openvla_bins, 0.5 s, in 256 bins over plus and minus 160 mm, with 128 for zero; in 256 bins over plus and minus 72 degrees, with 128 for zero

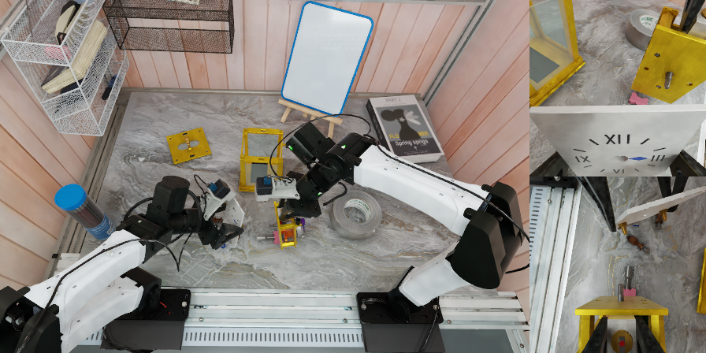R 43 83 743, -51 56 65, -13 -80 59, 20. L -82 105 792, 77 4 64, 48 63 -61, 80. Camera 839, 2 -54 -84

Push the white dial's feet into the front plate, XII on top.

135 119 128 128 127 125 0 152 136 132 145 146 132 106
